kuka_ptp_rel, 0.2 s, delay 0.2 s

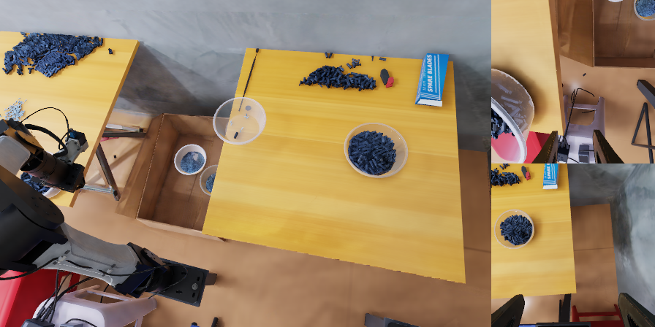R joints -13 77 99 -85 -6 -11, 269 -347 811, 47 0 -88, -2 -100 -1, 92. L joints 58 101 64 -43 -5 58, 167 600 540, 0 19 -98, 1 -98 -19, 35. Camera 65 20 1221, 33 20 -92, 24 -96 -12

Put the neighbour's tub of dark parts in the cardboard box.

L: PTP_REL {A1 0.85, A2 0.20, A3 0.67, A4 -0.06, A5 0.12, A6 1.05}
L: GRIP(35.6)
